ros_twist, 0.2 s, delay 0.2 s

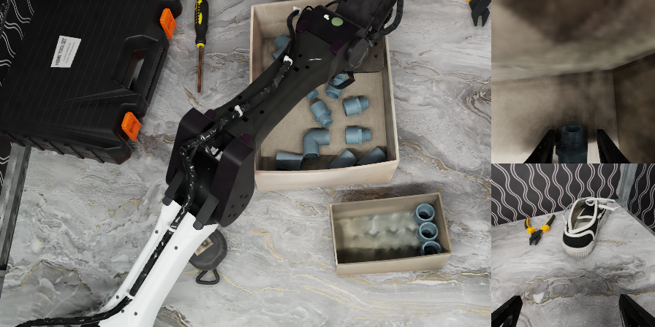R 391 -335 97, 91 -12 -39, -18 -97 -13, 95. L 521 -34 25, 46 -10 -88, -3 -99 10, 46. Camera -1 -5 868, 35 16 -92, 6 -99 -15

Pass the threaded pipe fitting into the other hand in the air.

right_twist: {linear: {x: 0.000, y: 0.000, z: 0.000}, angular: {x: 0.00, y: 0.00, z: 0.00}}
right_gripper: {position: 0.095}
left_twist: {linear: {x: -0.002, y: 0.000, z: -0.002}, angular: {x: 0.00, y: 0.00, z: -0.03}}
left_gripper: {position: 0.042}
